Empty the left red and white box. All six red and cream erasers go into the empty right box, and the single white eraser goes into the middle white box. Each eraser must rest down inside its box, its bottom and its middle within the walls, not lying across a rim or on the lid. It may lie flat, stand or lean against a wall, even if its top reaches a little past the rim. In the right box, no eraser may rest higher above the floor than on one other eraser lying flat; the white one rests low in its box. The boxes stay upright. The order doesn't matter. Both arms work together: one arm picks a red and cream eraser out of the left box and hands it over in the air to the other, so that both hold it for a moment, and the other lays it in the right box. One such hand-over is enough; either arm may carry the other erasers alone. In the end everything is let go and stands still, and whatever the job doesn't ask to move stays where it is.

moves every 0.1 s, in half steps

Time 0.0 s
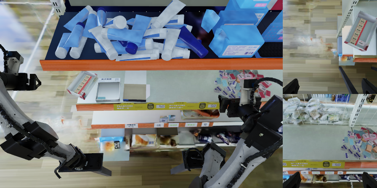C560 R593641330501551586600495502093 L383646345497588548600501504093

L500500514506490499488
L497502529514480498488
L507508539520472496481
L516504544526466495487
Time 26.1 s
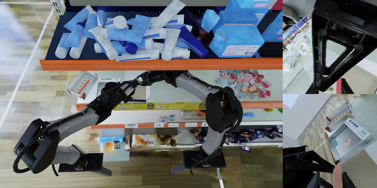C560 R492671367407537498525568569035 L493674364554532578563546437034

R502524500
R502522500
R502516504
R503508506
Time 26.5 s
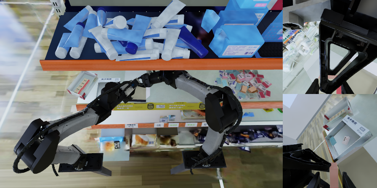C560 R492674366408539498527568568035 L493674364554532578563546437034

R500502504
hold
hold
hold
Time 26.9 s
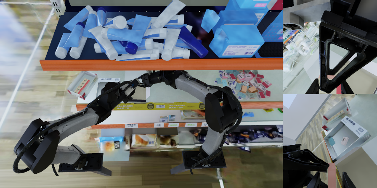C560 R492674367408539499528567568035 L493674364554532578563546437034

hold
hold
R502500500500500500472
R502500500500500500472
R502498500500500500487
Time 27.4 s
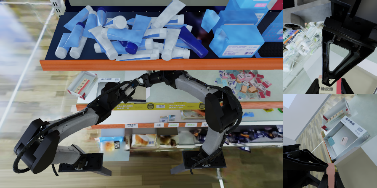C560 R492674367408539500528567569011 L493674364554532578563546437034

hold
hold
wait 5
L500498500500500500523
L500498500502500500523
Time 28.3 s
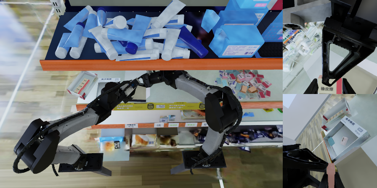C560 R492674367408539500528567569011 L493674364554532578563546437046

L500498500502500500518
hold
hold
hold
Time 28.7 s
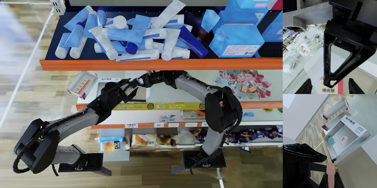C560 R492674367408539499528568568011 L493673364554531578563546437055

L500512500498502502500
L502520500
L492532499494502501500
L479544496488502501500
L455554497480502504500
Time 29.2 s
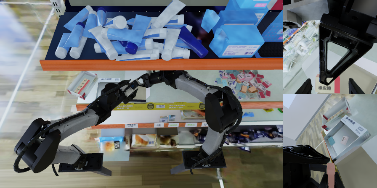C560 R492674367408539499528568568011 L492676364555533577562545436055

L434556500472502505500
R504508498505496491490 L416546506470498504500
R509518495510494483490 L412534505470498504500
R512520497514494480490 L427526499474498501500
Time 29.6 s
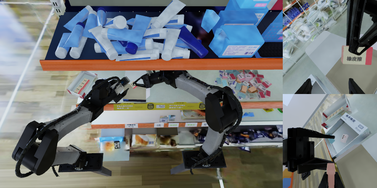C560 R493675366409542498529566569011 L479681367551542575565537434055

R512524503519494477490 L430520503474496501500
R511526507525494475490 L431510509476494501500
R509524509527494474490 L424500517478492501500
R509524511527494476490 L420490522480490498500
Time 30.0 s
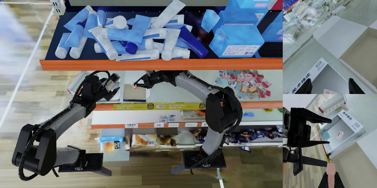C560 R494676366413550499532556576011 L466683370546550573570530435055

R509528511525494477490 L422492522480490498500
R512528513525494475490 L420498522478488499500
R507524511522496479490 L443506513480492500500
R507524511522494479490 L441514513478492499493
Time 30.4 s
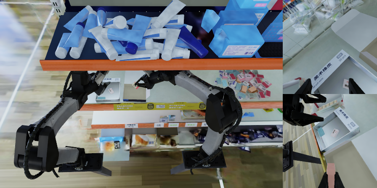C560 R495677367418557503534545583011 L454680375540554574576526440054

R509528511522494479490 L435516514476490499493
R510528513523492477490 L418512524474484499500
R507526511520494481490 L438510518480488498500
R508528513520492479490 L441514513476488499500
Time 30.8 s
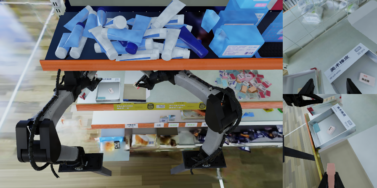C560 R497678367422562505534535588011 L443681380534560572581521445049

R510532513523492475490 L437520512471486497500
R510532513523492475490 L430518519471484497500
R512536513527488471490 L424522519468480498500
R516540516528488468490 L423530516462476499500
